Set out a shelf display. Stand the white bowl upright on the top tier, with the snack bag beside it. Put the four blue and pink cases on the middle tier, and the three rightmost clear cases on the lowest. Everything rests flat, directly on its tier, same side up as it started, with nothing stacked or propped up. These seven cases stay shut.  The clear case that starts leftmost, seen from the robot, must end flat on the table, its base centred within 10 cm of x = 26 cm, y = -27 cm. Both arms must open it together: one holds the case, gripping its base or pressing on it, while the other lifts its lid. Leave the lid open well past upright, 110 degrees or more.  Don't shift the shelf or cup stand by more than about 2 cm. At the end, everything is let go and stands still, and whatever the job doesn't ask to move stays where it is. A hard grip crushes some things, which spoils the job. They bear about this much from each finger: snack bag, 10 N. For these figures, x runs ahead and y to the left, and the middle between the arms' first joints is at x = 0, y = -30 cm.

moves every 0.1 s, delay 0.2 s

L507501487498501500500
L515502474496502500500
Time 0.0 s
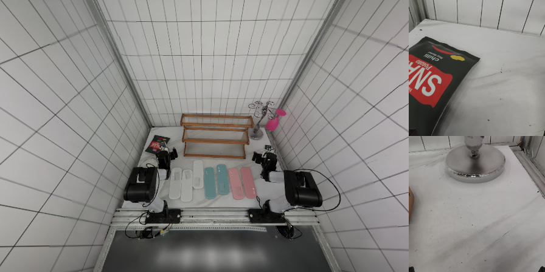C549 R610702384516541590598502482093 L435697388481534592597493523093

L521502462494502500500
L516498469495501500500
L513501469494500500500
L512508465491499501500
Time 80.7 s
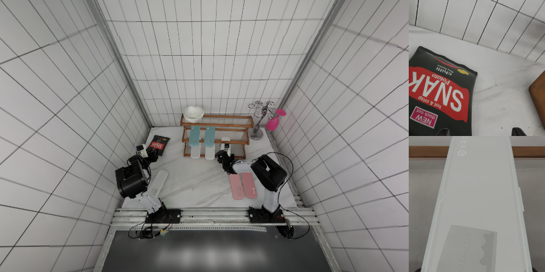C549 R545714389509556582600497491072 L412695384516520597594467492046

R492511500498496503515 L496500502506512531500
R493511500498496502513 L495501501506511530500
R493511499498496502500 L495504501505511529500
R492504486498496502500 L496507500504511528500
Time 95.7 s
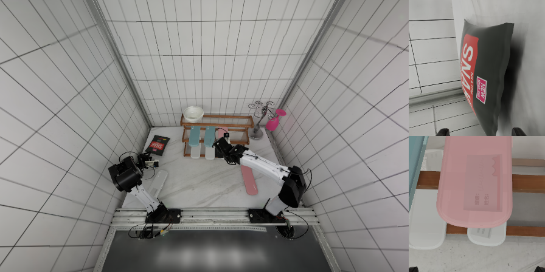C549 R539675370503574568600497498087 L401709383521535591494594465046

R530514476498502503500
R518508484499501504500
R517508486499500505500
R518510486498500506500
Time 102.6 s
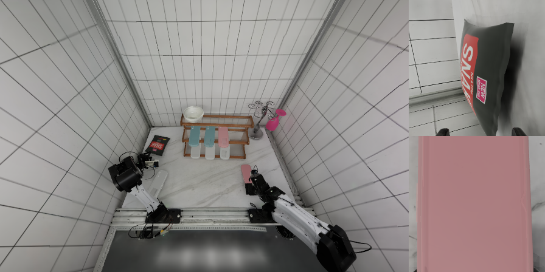C549 R585722329498588548600500506072 L401709383521535591494594465046

R498487501501500502478
R497469500501500502478
R486463505501501501490
R473463512502503502490
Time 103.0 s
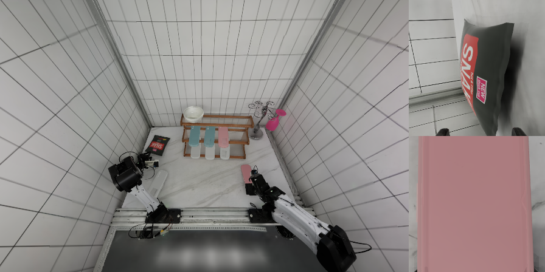C549 R585721328498589546600499506072 L401709383521535591494594465046

R463479516502506502490
R462492518502511501490
R461495523505514503490
R458496528509514505490
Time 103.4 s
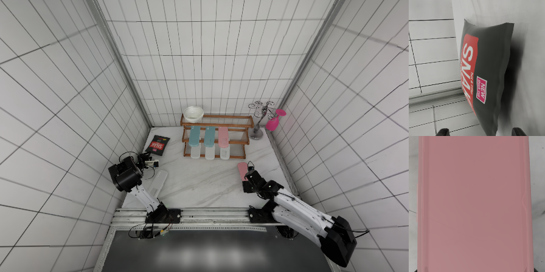C549 R576714329500591541599496509072 L401709383521535591494594465046

R456499531511514508490
R465508527512511508490
R476518523511509508490
R484516518510507508490
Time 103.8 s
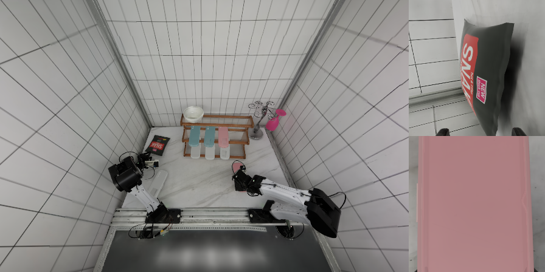C549 R566718332506591540600493502072 L401709383521535591494594465046

R490516513508505506490
R492510508505504505518
R495507505503502504518
R496502498510502502515
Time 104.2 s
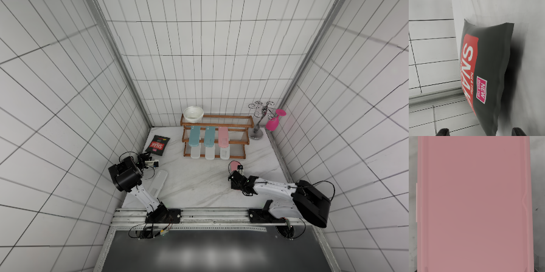C549 R563722337504588546600498497074 L401709383521535591494594465046

R497500493517501501500
R498499489523501500500
R501498490526503501500
R503501496520505502500
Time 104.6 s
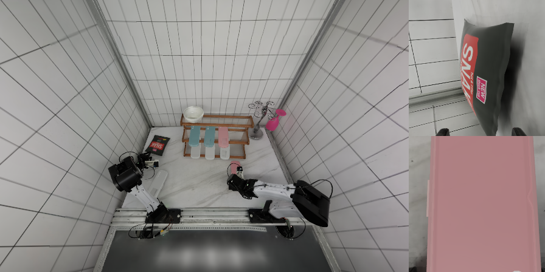C549 R561722334502582557600498499089 L401709383521535591494594465046

R505504501512505502500
R504506503506505502500
R504508502504504501500
R505508500502503501461
